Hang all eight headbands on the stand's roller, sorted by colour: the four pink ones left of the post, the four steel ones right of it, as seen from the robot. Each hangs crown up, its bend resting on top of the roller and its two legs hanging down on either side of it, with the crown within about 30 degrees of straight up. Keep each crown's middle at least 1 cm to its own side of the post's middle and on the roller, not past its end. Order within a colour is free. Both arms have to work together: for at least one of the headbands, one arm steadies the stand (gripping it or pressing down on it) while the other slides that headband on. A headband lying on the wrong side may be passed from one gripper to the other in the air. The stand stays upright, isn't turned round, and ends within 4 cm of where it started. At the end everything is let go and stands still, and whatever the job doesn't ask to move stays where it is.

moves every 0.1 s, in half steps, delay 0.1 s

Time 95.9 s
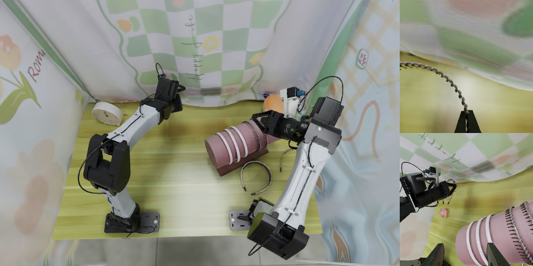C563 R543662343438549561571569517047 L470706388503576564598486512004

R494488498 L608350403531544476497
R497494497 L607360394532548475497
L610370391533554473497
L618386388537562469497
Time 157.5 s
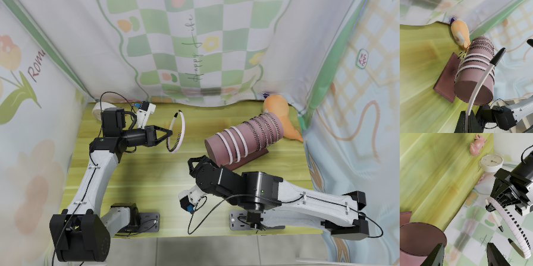C563 R493678308449561561442424527048 L474684341587538531549424458004

R497498482573528473500 L487500497517524541496
R490476487571518495500 L492502501518522531496
R492466501548514512500 L496500502515514516496
R493474508529510515500 L499496502512508508496
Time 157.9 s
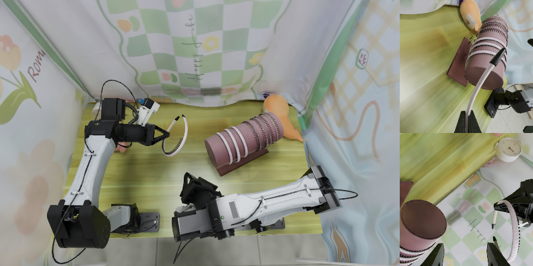C563 R491683302468548582425435509048 L471684340580555523558435451004

R498482511515508510500 L500494500507504501496
R501492508510504504500 L503492500
R500498506507504501500 L503492500
R500500503506502500500 L503492500
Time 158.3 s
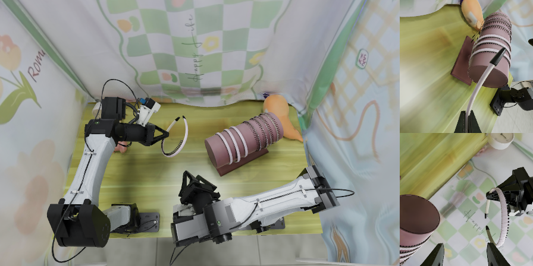C563 R491680303468540586429430506048 L471684340579557523559439447004

L504492498
R500504500 L503494497
R500506500 L503496497
R500506500 L503496497
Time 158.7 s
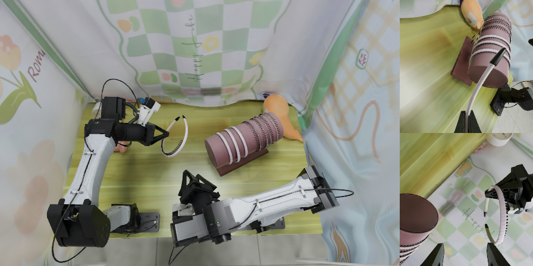C563 R491679303469538587429429505048 L471684340579557523559439447004

R502506501 L501496498
R502506501
R502506501
R502506501
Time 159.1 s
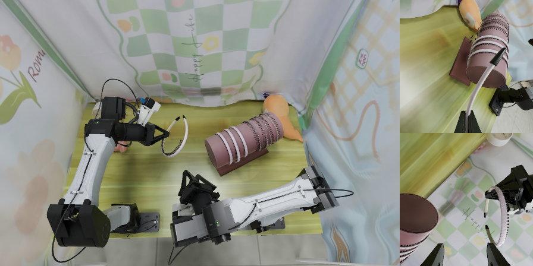C563 R491680303469538587429429505048 L471683340580556523558439446004

R502506501
R502504501
hold
hold
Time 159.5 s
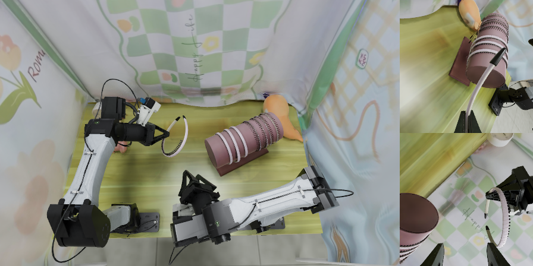C563 R491680303469538587428430505048 L472683340580556522558438446004

hold
R472478511494500500500
R445454521487498502500
R429440531487494500500
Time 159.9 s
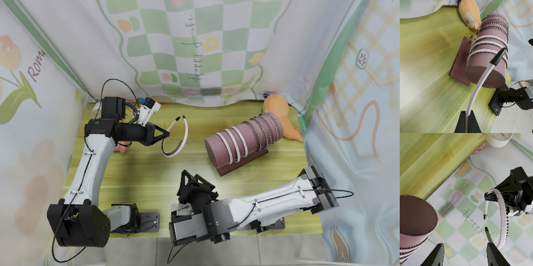C563 R488679304468538587430429506048 L472683340580556522558438446004

R429442534487490497500
R443472538492488491500
R452496540494488489500
R463512542496488489500
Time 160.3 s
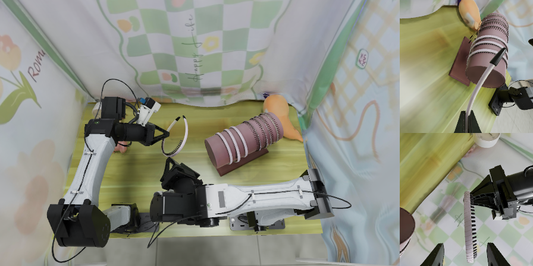C563 R478671311467541585434426510048 L472683340580556522558438446004

R469524545498490487500
R482528527497490485500
R491526511497490485500
R493516499497492492500
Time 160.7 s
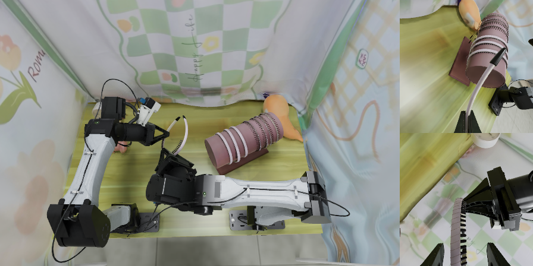C563 R474673318466542584432427508048 L472683340580556522558438446004

R493510499495496496500
R496506499
R496504499
R497502500
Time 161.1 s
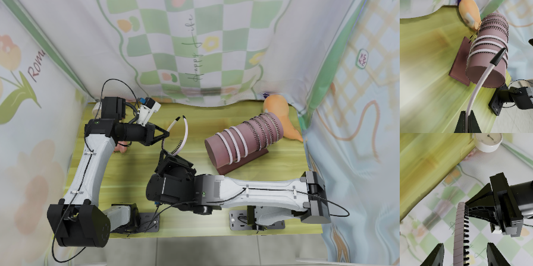C563 R473674318465543583430429507048 L472683340580556522558438446004

hold
hold
R497496500
R497494500
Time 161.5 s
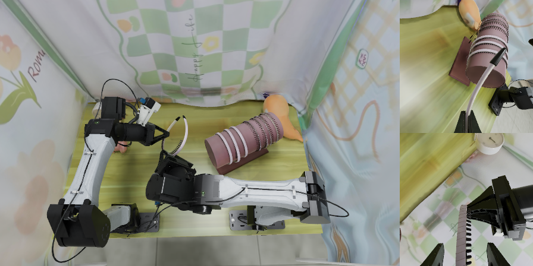C563 R473675318465545582429430508048 L472683340580556522558438446004

R499494502
R500492500
R500492500
R500492500
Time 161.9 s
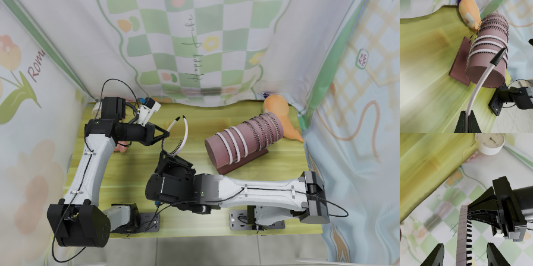C563 R473675318465545582429430508048 L472683340580556522558438446004

R500494500
hold
hold
hold
R500500500500500500460
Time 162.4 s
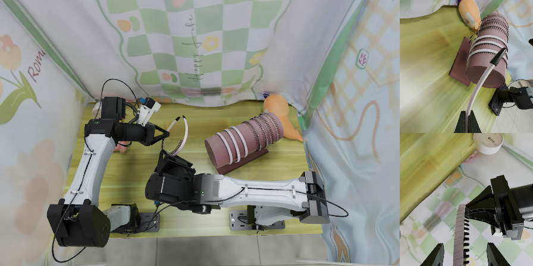C563 R473675318465545582429430508048 L472683340580556522558438446004

R500500500500500500460
R500498500500500500474
R496496499502500504485
R496496499502500504486
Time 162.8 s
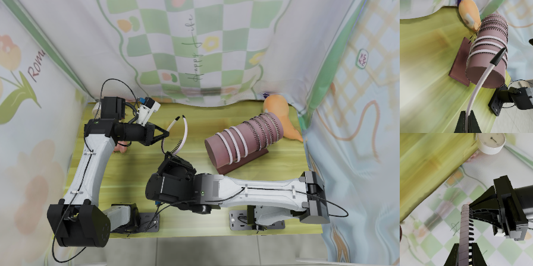C563 R474675318466545582428431508015 L471683340580555523558438446004

R497496500500500503486
R497496500
R497496500
R497496500
R497496500
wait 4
L496500499500500503528
L491496498500500503528
L470484495502498504518
R506506500 L453468496505496507500
